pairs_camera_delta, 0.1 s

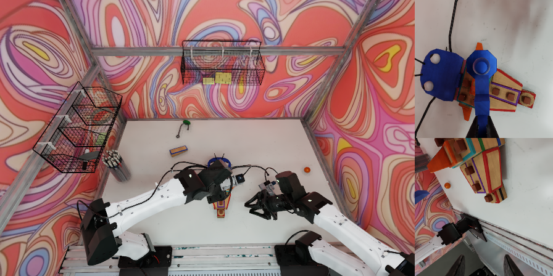R 165 272 755, -80 33 50, 54 76 36, 39. L 51 192 757, 37 23 90, 27 90 -34, 8. Camera 891, 0 -63 -78

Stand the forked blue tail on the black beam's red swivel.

R: position x=-3 y=-8 z=+3 rotation rx=+1.5 ry=+0.1 rz=+0.5 grip=-1 | L: position x=-2 y=+34 z=-8 rotation rx=-12.5 ry=-13.0 rz=-19.8 grip=-8
